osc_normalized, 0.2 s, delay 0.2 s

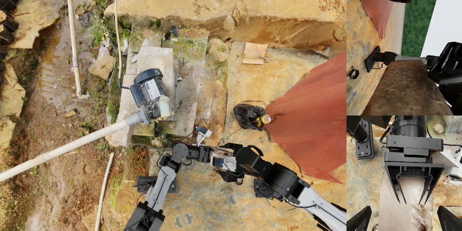R 178 24 239, 3 52 -85, 99 -14 -5, 94. L 183 27 206, -17 -99 -3, 11 -5 99, 54. Camera 299 206 945, 8 2 -100, 0 -100 -2

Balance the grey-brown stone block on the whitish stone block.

[0.001, -0.034, 0.098, 0.024, -0.010, 0.000, -0.99, -0.007, 0.009, -0.070, 0.038, 0.083, -0.002, 0.72]
